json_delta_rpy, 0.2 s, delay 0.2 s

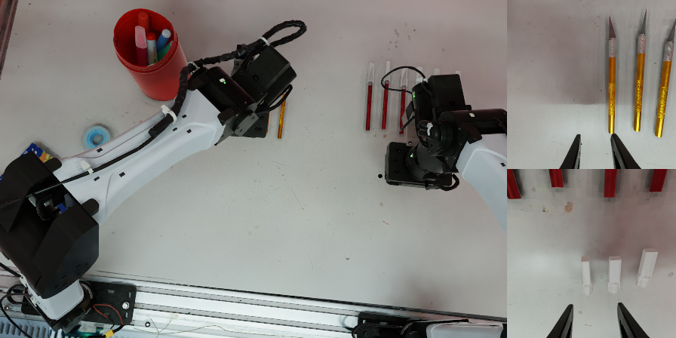R 288 -256 41, -5 -2 -100, 0 -100 2, 41. L 362 52 53, 27 2 -96, 0 -100 -2, 27. Camera 140 4 746, 18 2 -98, 11 -99 0

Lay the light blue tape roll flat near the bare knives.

{"right": {"position": {"x": -13.1, "y": -15.7, "z": 15.7}, "rotation": {"roll": 0.2, "pitch": 0.0, "yaw": 0.0}, "grip": 0.87}, "left": {"position": {"x": -42.7, "y": 34.0, "z": -0.5}, "rotation": {"roll": 0.5, "pitch": 1.9, "yaw": -1.2}, "grip": 0.65}}
